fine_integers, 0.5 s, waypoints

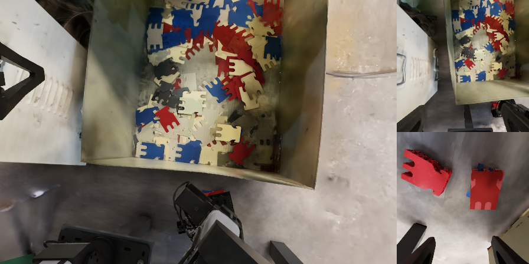R 94 -32 132, -5 -10 -99, 92 38 -9, 71. L 278 259 591, 45 -2 -89, 0 -100 3, 92. Camera 207 4 803, 16 11 -98, 16 -98 -8
9387,-3228,13221,17314,26038,-1723,7117,27788,25856,59100,30308,94,7172,9200

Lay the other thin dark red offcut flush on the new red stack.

11392,173,6368,17302,26189,-74,7062,27781,25847,59117,30304,83,7178,9200
